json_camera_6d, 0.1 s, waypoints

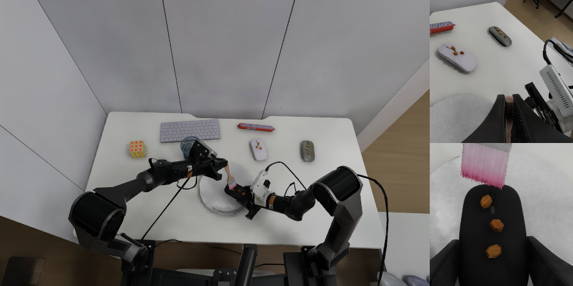R 112 203 1000, -68 -4 73, 51 -74 44, 56. L 30 68 897, 83 -9 54, 53 39 -75, 5. Camera 1029, 0 -50 -86
{"right": {"position": [0.112, 0.203, 1.000], "rotation": [-0.519, -0.671, -0.529, 0.512, -0.740, 0.436], "gripper": 0.056}, "left": {"position": [0.030, 0.068, 0.897], "rotation": [0.142, -0.916, -0.376, 0.532, 0.391, -0.751], "gripper": 0.005}}

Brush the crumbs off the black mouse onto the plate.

{"right": {"position": [0.102, 0.209, 0.998], "rotation": [-0.540, -0.648, -0.537, 0.472, -0.761, 0.445], "gripper": 0.015}, "left": {"position": [0.030, 0.069, 0.896], "rotation": [0.140, -0.917, -0.374, 0.531, 0.389, -0.753], "gripper": 0.000}}
